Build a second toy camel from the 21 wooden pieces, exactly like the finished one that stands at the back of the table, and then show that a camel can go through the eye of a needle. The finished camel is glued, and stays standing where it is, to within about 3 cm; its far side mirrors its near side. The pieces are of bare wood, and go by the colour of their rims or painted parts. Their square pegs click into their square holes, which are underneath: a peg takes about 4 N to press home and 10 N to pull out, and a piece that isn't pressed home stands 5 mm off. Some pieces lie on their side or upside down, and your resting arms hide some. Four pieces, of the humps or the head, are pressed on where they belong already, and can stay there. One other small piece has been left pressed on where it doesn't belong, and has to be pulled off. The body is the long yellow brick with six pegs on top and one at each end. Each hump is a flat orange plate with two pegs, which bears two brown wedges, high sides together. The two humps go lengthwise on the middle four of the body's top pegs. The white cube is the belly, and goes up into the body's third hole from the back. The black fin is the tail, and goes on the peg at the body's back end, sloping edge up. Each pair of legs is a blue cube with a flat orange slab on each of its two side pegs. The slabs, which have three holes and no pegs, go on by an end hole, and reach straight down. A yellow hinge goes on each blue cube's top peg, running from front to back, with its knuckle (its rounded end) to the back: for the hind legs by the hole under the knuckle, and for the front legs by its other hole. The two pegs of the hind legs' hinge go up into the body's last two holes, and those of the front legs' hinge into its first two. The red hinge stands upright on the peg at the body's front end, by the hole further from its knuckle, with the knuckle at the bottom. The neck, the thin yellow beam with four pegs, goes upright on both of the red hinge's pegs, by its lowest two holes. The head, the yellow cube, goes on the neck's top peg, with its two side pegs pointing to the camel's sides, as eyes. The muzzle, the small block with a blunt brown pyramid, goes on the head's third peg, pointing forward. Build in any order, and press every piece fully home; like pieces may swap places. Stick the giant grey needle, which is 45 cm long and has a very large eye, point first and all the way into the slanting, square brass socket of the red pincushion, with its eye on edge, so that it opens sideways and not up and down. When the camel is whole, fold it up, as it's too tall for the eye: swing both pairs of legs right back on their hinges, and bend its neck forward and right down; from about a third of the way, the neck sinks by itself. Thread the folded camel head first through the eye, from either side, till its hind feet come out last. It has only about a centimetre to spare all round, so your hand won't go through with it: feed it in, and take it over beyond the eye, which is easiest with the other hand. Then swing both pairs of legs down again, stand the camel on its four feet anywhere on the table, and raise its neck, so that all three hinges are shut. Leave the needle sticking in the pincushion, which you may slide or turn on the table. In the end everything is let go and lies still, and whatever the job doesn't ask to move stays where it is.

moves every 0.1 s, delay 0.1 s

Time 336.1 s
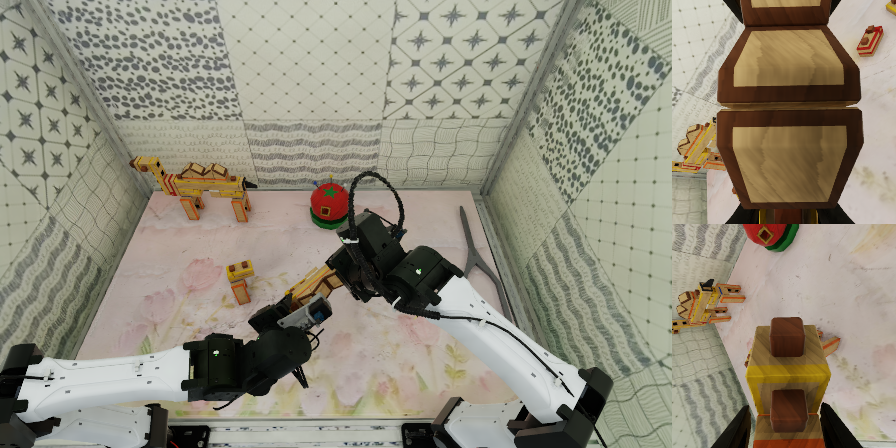C551 R500645345462574556560565455049 L478657333522541589559567455031

R509500496498500498500 L500489502502498495490
R514494495498500498500 L501490502502498496490
R522485493498499497500 L500491502502498496490
R529475492 L500492502502498497490
R533465490 L500492502502498496490
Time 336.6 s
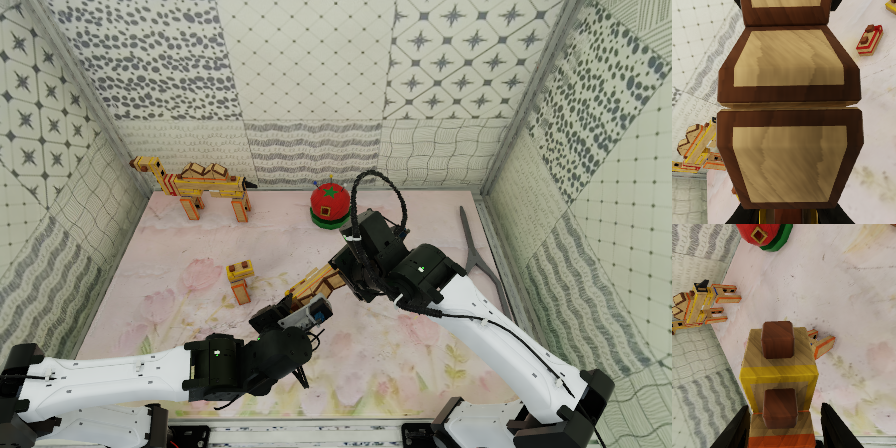C551 R503643345462575555560565453049 L478657333522541589559567455031

R534463488500498498500 L500492501502498497490
R527475487499497497500 L500491501502498496490
R522478487499496496500 L495485500501498496490
R519479487498496496500 L489479499501498497490
R517475490499497497500 L482468496500497495490
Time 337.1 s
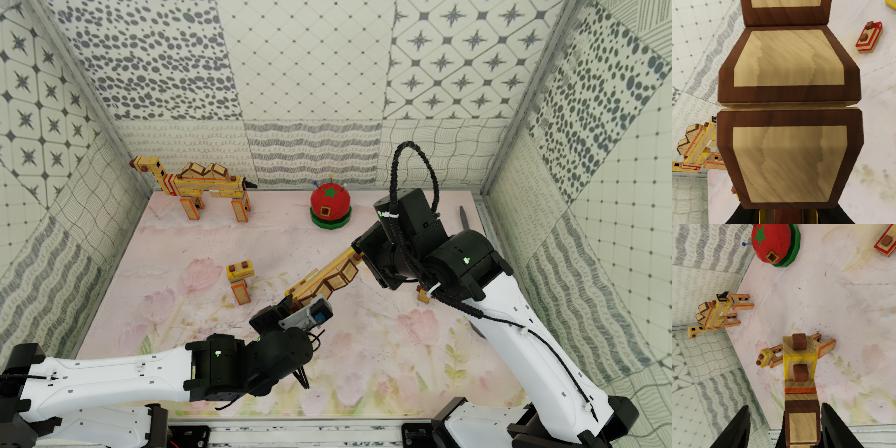C551 R512628344461572557558568454049 L477659333521542588557568454031

R514479492499497497500 L477455495500497491490
R509492492498497496500 L472444494500495489490
R506501493497497495500 L467442493500495489490
R505505494497498495500 L474456494500495491490
R501507496499497495500 L470463494499495494490
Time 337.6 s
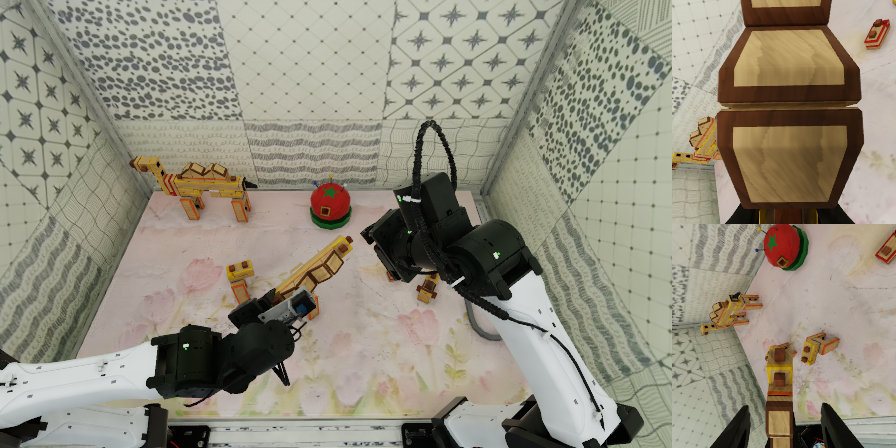C551 R515622343460571558557569455049 L468646331520544588560565454031

R497509496501496495500 L467465494498495496490
R496509497502495495500 L469465494498495495490
R491514497505494493500 L464459495498494493490
R487514498509493493500 L460459497497493493490
R479518498513490492500 L459462501495492494490
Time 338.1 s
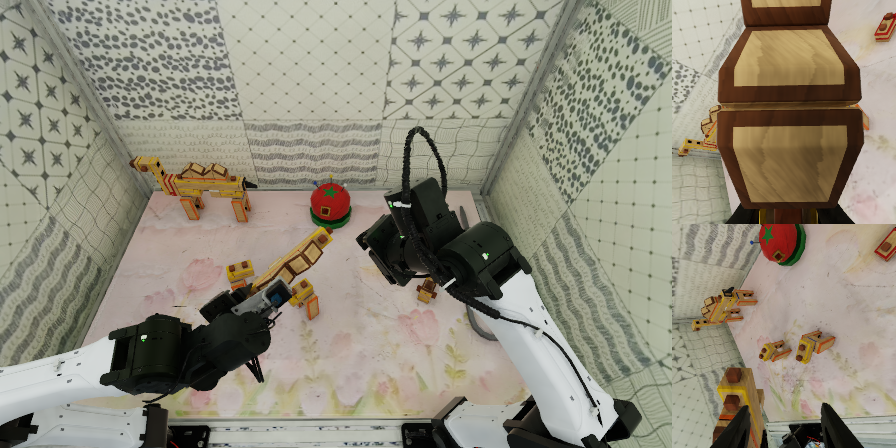C551 R511627341459572556562567459049 L459638329517549586561563452031

R476519502516490491500 L458465505495491495490
R472520504518489491500 L465473507495492495490
R470519506520489491500 L472480508496493495490
R476512507518492493500 L480485505498496495490
R476510508519492494500 L488487504498499497490
